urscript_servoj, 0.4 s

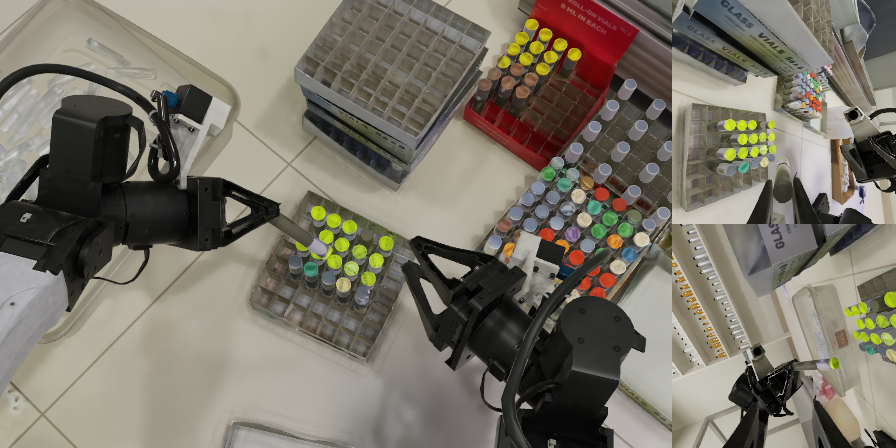R joints -1 64 27 16 -54 92, 298 -81 211, 56 81 -19, -36 2 -93, 35. L joints -2 77 51 -24 50 -21, 321 76 194, 40 -78 -49, -21 -60 77, 13. Camera 52 -58 970, 33 7 -94, 22 -98 0
servoj([-0.0148, 1.1103, 0.4712, 0.2864, -0.9392, 1.6058]) # right
rq_move(157) # right
servoj([-0.0337, 1.3445, 0.8958, -0.4243, 0.8736, -0.3590]) # left
rq_move(220) # left

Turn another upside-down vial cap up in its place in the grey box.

servoj([0.0793, 1.1173, 0.4630, 0.3334, -0.8657, 1.6381]) # right
rq_move(156) # right
servoj([0.0204, 1.2424, 0.7444, -0.1989, 1.0457, -0.8509]) # left
rq_move(255) # left
